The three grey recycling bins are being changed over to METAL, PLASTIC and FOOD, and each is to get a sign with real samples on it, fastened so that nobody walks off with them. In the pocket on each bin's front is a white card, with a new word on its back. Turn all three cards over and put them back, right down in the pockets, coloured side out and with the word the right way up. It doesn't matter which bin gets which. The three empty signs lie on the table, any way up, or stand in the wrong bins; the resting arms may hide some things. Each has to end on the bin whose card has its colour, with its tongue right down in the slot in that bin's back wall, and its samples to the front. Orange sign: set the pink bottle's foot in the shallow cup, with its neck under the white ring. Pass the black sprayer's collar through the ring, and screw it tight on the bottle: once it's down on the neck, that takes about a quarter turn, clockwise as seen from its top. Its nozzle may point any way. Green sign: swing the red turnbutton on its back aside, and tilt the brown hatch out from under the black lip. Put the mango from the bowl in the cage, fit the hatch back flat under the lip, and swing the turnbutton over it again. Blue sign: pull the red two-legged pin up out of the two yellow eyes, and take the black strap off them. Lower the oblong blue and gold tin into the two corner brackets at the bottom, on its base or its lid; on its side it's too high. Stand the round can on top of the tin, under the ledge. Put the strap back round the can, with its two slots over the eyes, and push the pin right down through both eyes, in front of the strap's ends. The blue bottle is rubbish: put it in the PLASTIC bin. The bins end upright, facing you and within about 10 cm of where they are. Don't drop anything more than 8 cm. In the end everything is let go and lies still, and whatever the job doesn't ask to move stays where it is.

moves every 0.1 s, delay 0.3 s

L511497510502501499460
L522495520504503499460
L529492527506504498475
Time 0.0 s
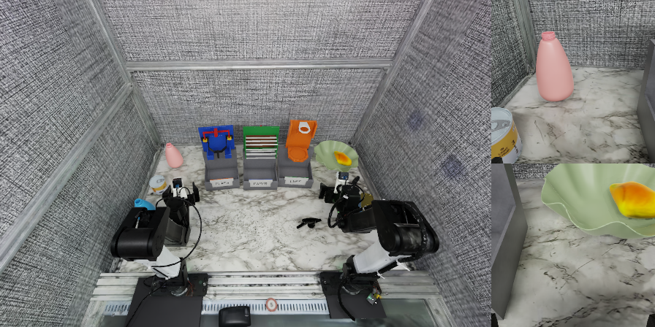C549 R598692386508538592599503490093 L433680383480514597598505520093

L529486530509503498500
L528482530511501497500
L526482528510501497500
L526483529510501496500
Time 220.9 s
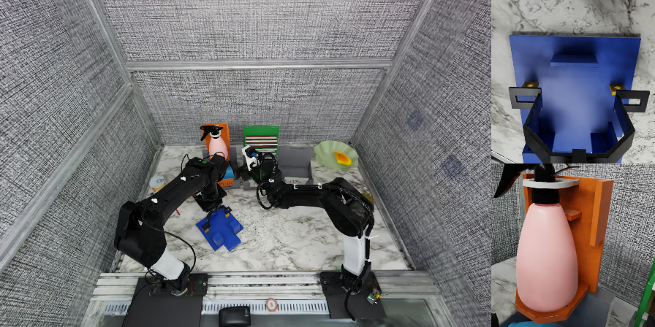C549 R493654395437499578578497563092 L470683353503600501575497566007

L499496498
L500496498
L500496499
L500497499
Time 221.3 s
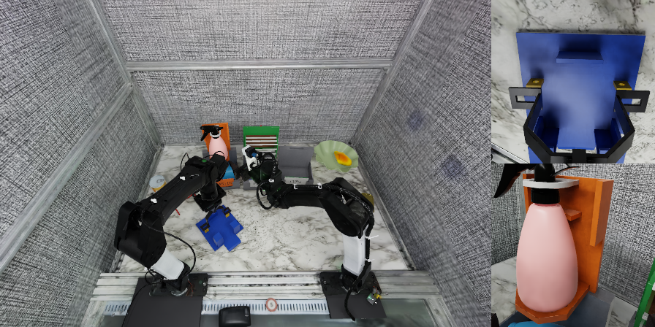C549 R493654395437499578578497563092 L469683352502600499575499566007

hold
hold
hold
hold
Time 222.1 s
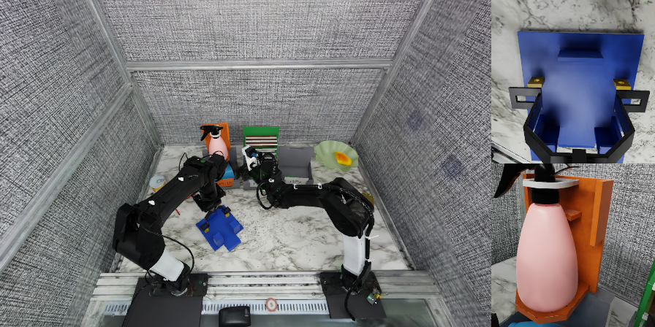C549 R493655395437500578578497563083 L469682352503600500575498566007

R549470488493511501500
R549480489491511500500
R548493488489511499500 L510489500
R548501488488511498500 L520478499
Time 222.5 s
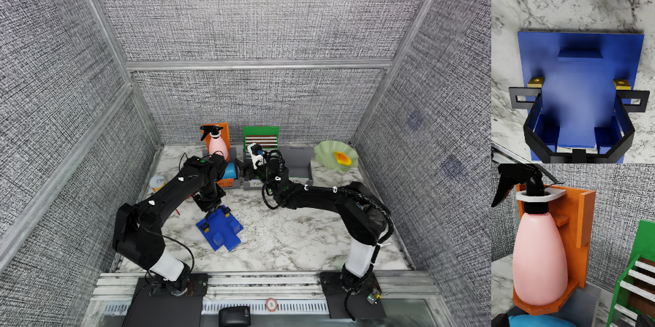C549 R504643391442502582582499558079 L469682352503600500575498566007

R548504487487511498500 L528469498
R550507486487511498500 L532475496
R553510485488512498500 L532484493495497502494
R550513486488511498500 L530490492494496503494
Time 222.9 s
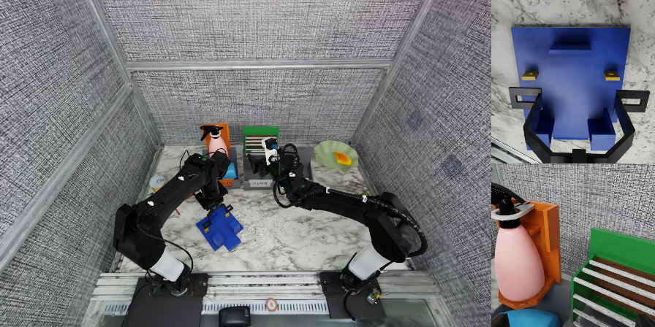C549 R515639388449508585586502551079 L475675353505600504577493564007

R549518486488511498500 L533497493495496503494
R549521485488511498500 L536502493496496503494
R550524484488511499500 L538507494496496503494
R550524483489511499500 L540510496497496502494
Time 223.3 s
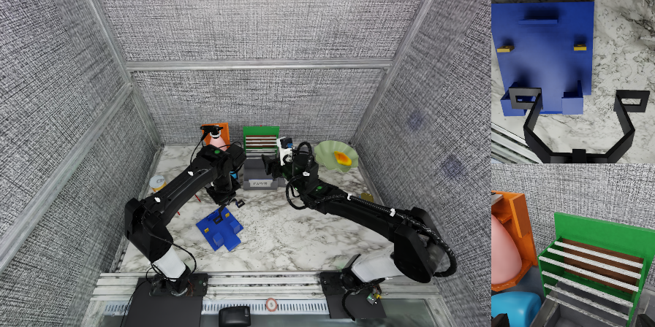C549 R530639385458517589591506542079 L488668351505600503577494563007

R550524484489511499500 L541510497497495502494
R549524483489511499500 L542510497498495502494
R549524483489511499500 L543512497498496502494
R548525482489511499500 L541514497498496502494
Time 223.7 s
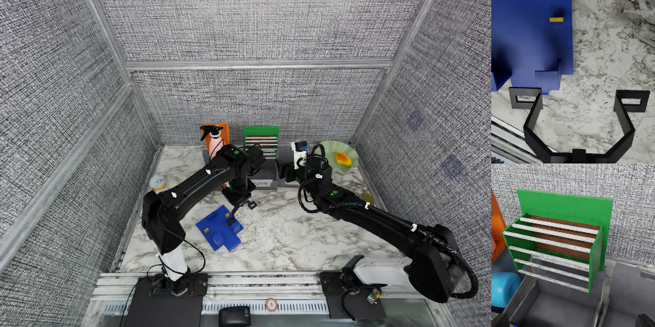C549 R544643381467525591595508532079 L502669350505600502577495563007

R548526481489511499500 L539516497497496502494
R547527481488510499500 L532523497497496502494
R546527481488509499500 L526529497497497503494
R544527480488508500500 L522534498498497503494
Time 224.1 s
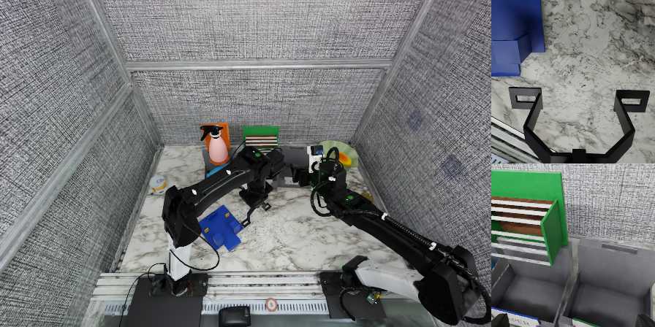C549 R557646378477532592597509521079 L515671349506600502577495564007

R542528479488507500500 L521533500499497502494
R540529478488507500500 L520532501
R539528479488507500500 L517531501
R538529479488506499500 L515532501
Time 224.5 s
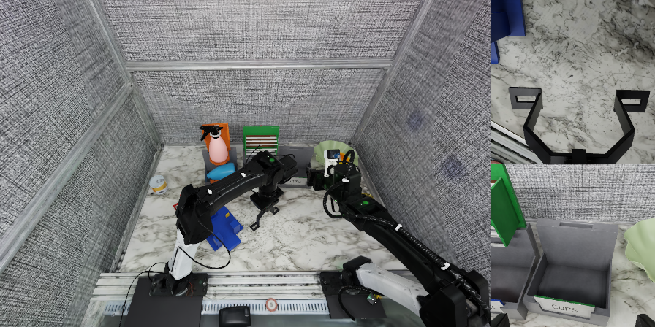C549 R572650375488539591599509508079 L522677348505600500576496565007

R538529479488506499500 L513533500499499502494
R537530479488505499500 L512533499498499502494
R534532479488504499500 L509531500499499502494
R533533479489503499500 L506531500499499502494
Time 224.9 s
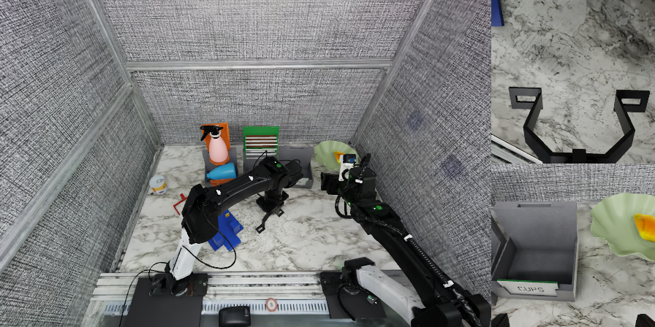C549 R588656370500548588599510494079 L527684348505600501576496565007

R529533480490502500500 L503530499499499503494
R528534481490502500500 L502527499499499503494
R525535482491502500500 L503523500
R524536484492502500500 L502521500
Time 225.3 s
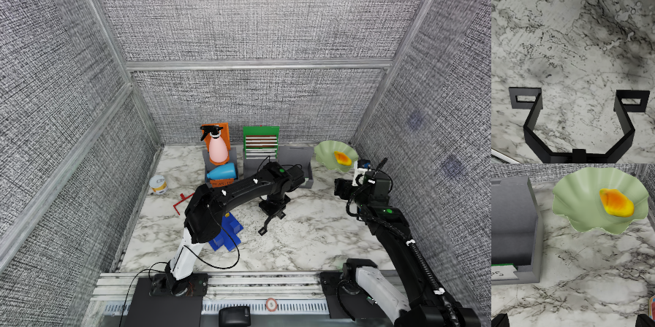C549 R602663366509556582598509484079 L528689348505600501575496565007

R523539485492501500500 L500521500499499503494
R523538487493501500500 L499522499498499503494
R523537489495501499500 L499522499498499503494
R522536491496501499500 L499519499498499503494
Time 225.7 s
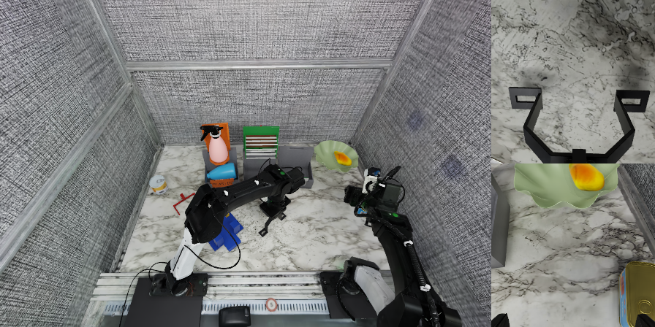C549 R612672361514563577597507476079 L529691348506600501575495566007

R522535492497501499500 L499517499498499503494
R521531493498501498500 L499517499498499503494
R514522496 L498517498498499504494
R511517497500499498500 L498517498498499504494
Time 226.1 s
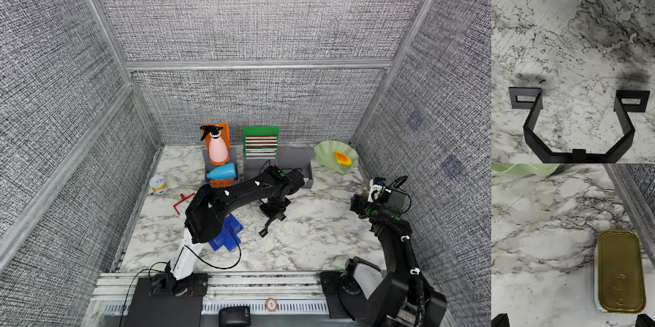C549 R621685358518569570595506470079 L529692348506600501575494565007

R510513498501499498500 L498514498498499503494
R510516497500500499500 L499508499
R507517495
R504514496500499499500
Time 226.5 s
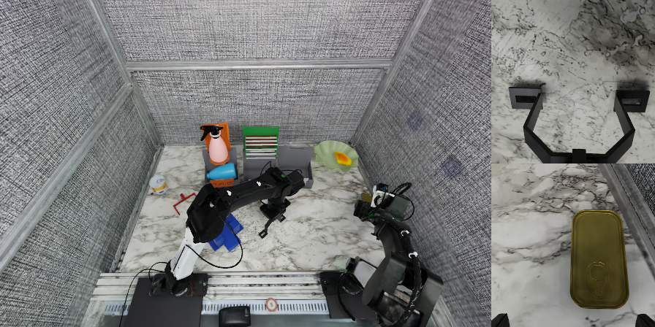C549 R627691357520571568594504468079 L529696348503600499575498566007

R503511497
R502509497500499499500
R502510496
R501511496500500501500
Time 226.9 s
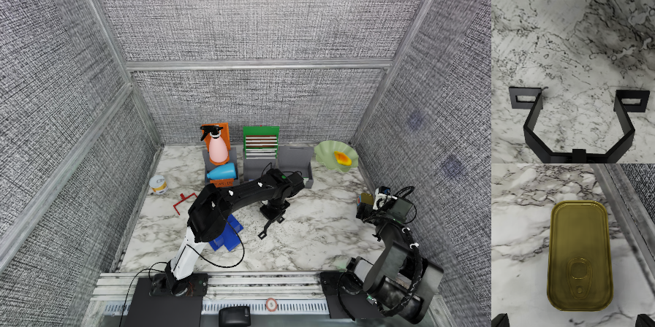C549 R630694356522571567594503466079 L528697348503600499575498566007

R501512495
R498510496
R497507496
R495505497
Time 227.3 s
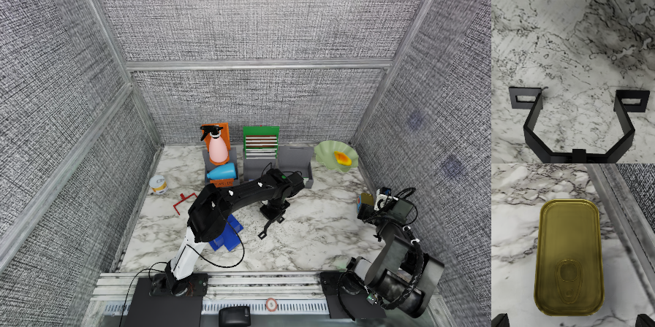C549 R632697356523572566594502465079 L528697348503600499575498566007

R495505497
R494506496
R494506496
R495505497
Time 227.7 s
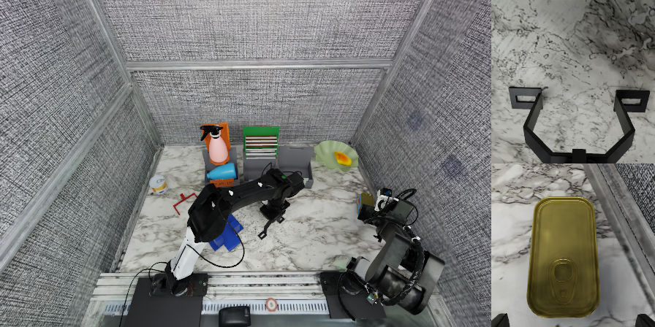C549 R632697356523571566594502465079 L528697348503600499575498566007

R498500499
hold
R500498500
hold
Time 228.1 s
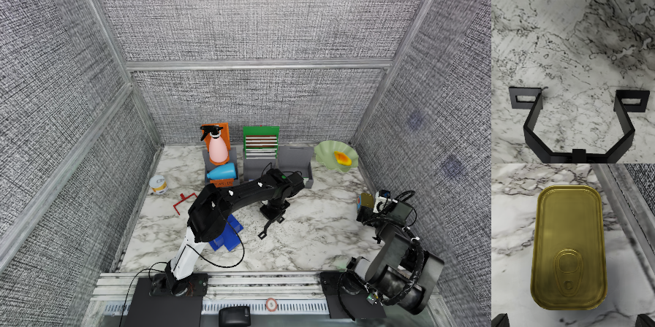C549 R631698355521572566594503466079 L529697348503600499575498566007

hold
hold
hold
R502506506
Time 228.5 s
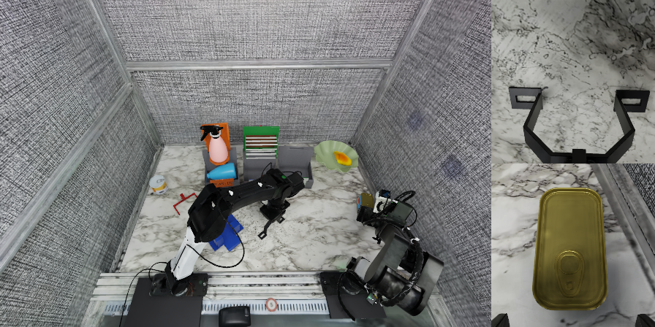C549 R631698355521572567594503466079 L529697348503600499575498566007

R503512512
R503512511
R503512512
R505508512
R506510513
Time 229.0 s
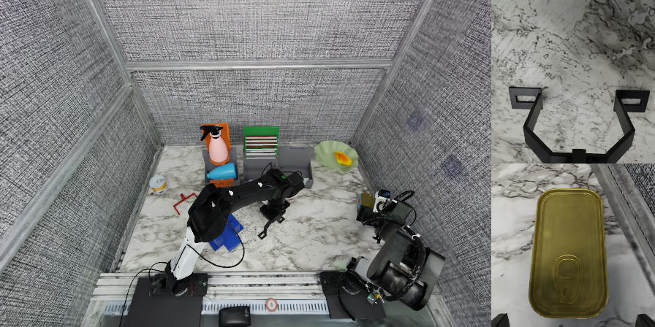C549 R631701357520572566595504468079 L529697348503600499575498566007

R506507509
R506505509500503498500
R506503509500503498500
R505506509
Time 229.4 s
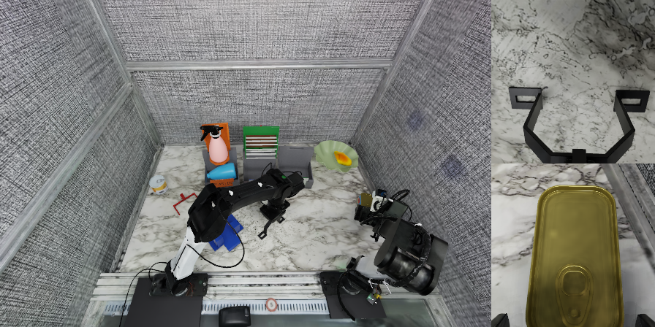C549 R631704360519572566595504468079 L529697348503600499575498566007

R506506508
R507505509
R507503509
R506500508
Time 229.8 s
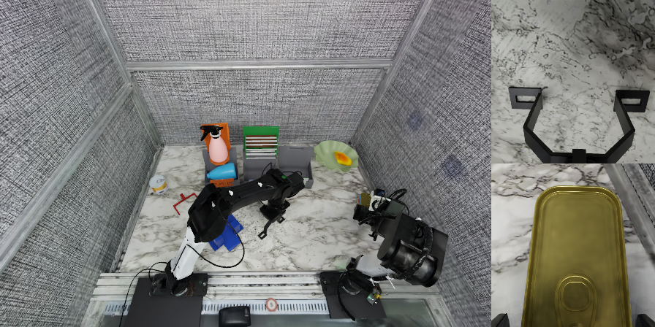C549 R632706361520572566595503468079 L529697348503600499575498566007

R506498507
R505497507
R505498506
R505498505
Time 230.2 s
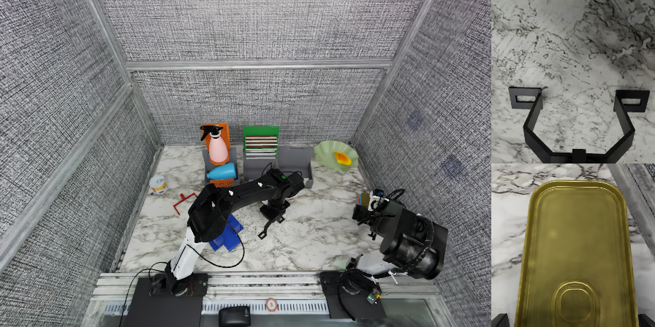C549 R632707362520572566595503468079 L529697348503600499575498566007

R505498505
R504498504
R503498503
hold
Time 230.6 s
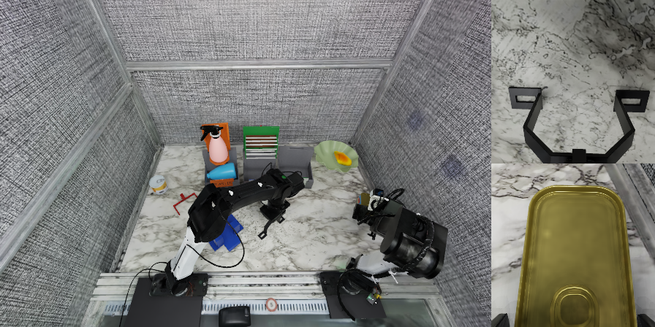C549 R633707363521572566594502467079 L529697348503600499575498566007

hold
R500500500500500500460
R500500500500499500460
R500500500500499500460
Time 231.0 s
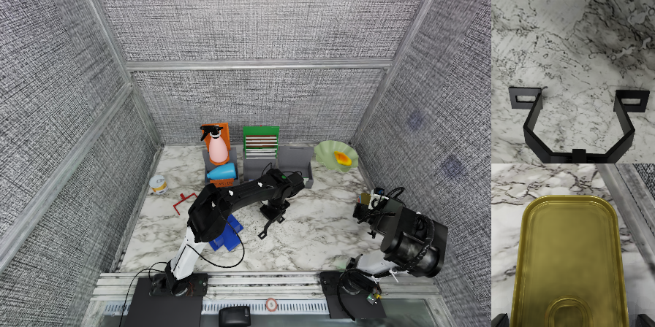C549 R634707363523572566594502466070 L529697348503600499575498566007

R500500500500500500460
R500500500500500500460
R500500500500500500460
hold
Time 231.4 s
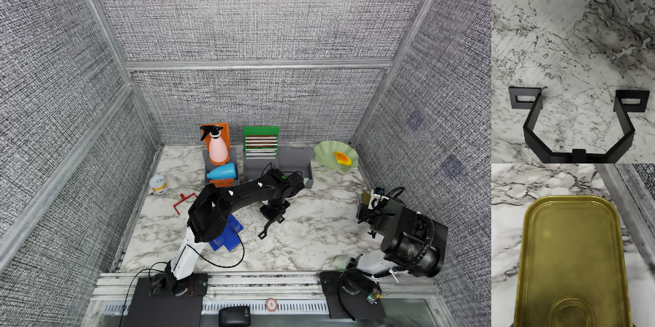C549 R634707364522572566594502466053 L529697348503600499575498566007

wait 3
L500500500500500500530
L500500500500500500530
L499500499500500501521
L498500499
L498500499
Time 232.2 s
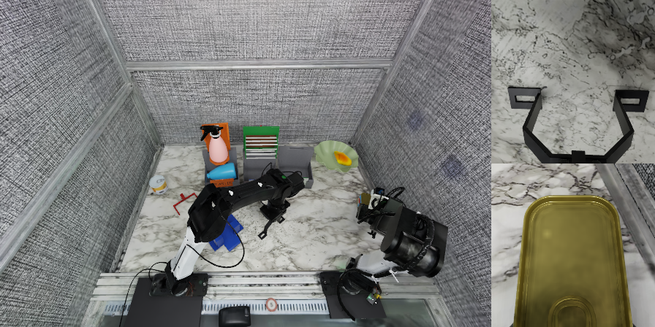C549 R634707364522572566594502466053 L529697348504600500575497566036

L498500499
R500489500 L497488500
R499479500 L497476500
R496469499501499501490 L497467501500500500500
R493461501503499501490 L495465500
R480463503505498505490 L494474501500504500534
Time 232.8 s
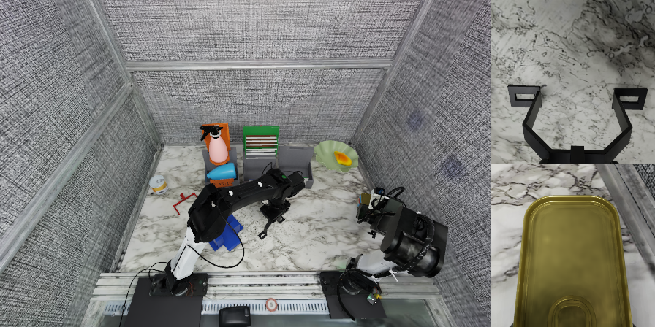C549 R633706363522573565594503465053 L530694348504600500575497566036

R466470503506497510490 L495480504500508498534
R456478501506496514490 L497487506501511497518
R465485500505497513490 L498489505501509496500
R465485500506497514490 L501486509503510494500
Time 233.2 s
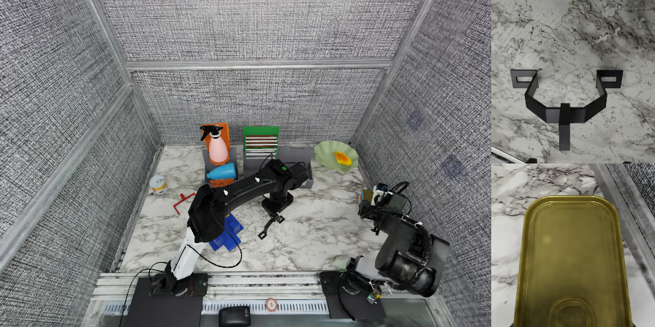C549 R629697363519573566594506466053 L531685349507600501576494564069

R461485499506498515490 L503483512504512492500
R453482500507496516490 L506481515505514490500
R462485500507497513490 L506483513505511490500
R463487498506498514490 L507482514505512489500
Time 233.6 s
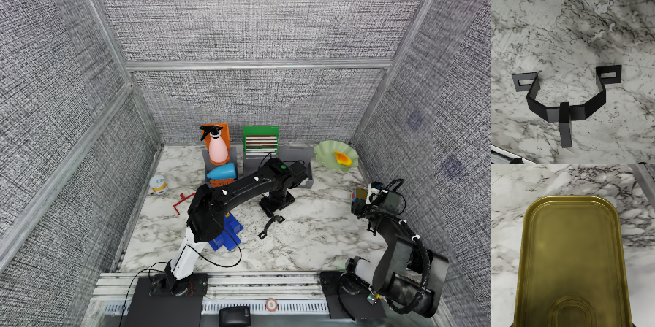C549 R617692363507572569593519470053 L531683350510600501583492555069

R461489497505498515490 L508481514505513489500
R454485497506497517490 L508482515505515488500
R465487498506498514490 L507485513505512490500
R465486498506499514490 L508483514506513489500
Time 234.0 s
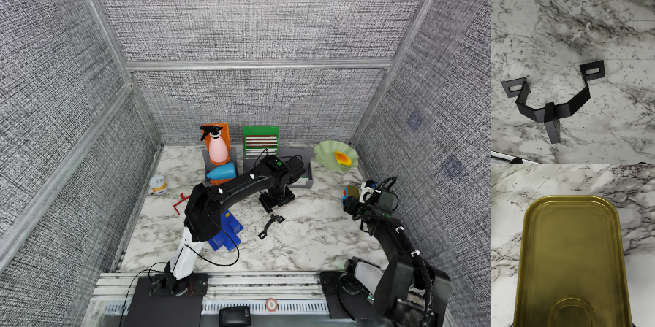C549 R605688362496570572591532474053 L533680353517599502588484545069

R462487498506499515490 L509481513506514489500
R455484498507497517490 L509480515506515488500
R469485499506499513490 L507483513505512490500
R471484500506501513490 L509481514506512489500
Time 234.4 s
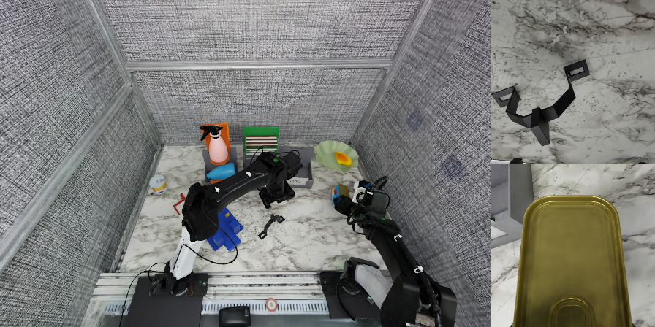C549 R593685361484566574587545479053 L535677355524597502592477533069

R467483501506501514490 L510479514506513488500
R459481500508499516490 L511476516507515486500
R472482502508501513490 L509478515507512488500
R474479505509503513490 L509478515507513488500
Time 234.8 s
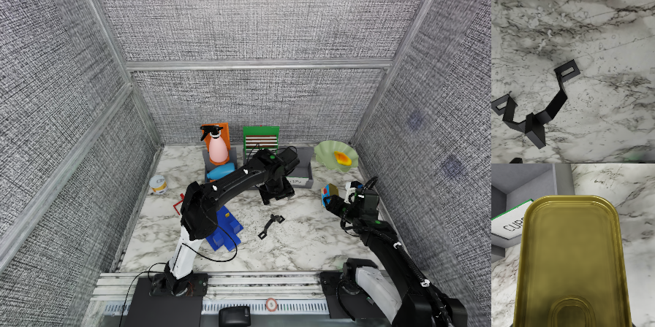C549 R584683360475562574582554482053 L536676357528596501593472524069

R471475507510503514490 L511477514507514487500
R462472506512502516490 L512475516508516486500
R472473507512502514490 L510480515507512488500
R474472508512504515490 L510482514506513488500
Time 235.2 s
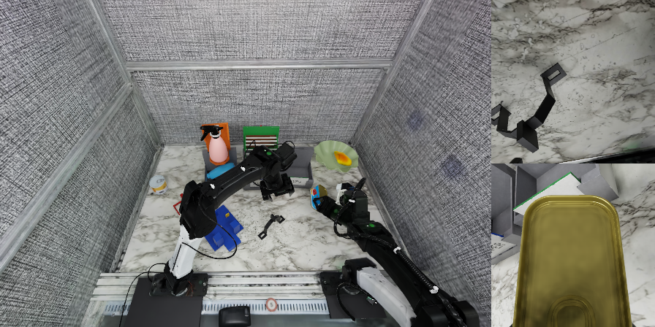C549 R571681358464558573574565485053 L539672360537593500593463510069

R472469510513504516490 L511483514506514488500
R465468508513503517490 L512481516507515488500
R472470508512503515490 L511486515506512490500
R479470510512505514490 L509495511504509493500
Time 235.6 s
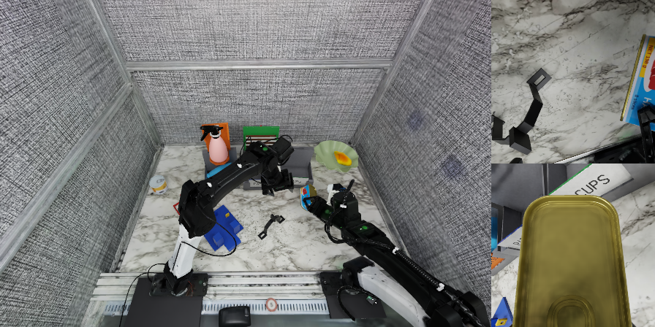C549 R562678357458552574568573487053 L540668361543590498590457500069

R483473510511505513490 L506504507501506496500
R483472510512504513490 L505507507500504498500
R484473508511503512490 L504507508
R488474508511504511490 L504507509
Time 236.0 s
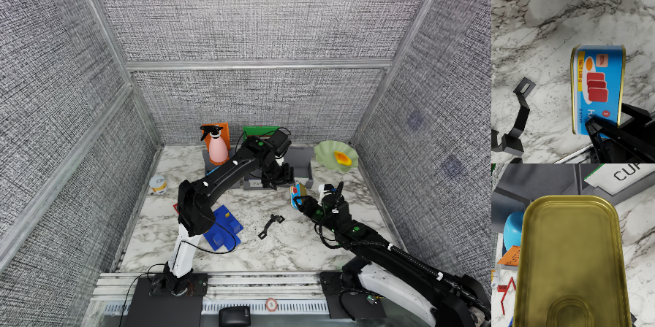C549 R552675357451545575560580491053 L542662363550587499586450489069

R490474507510504510490 L503504508
R492475507510503510490 L503499505
R493476507510503509490 L504496503502500497500
R493476507510503509490 L503496501
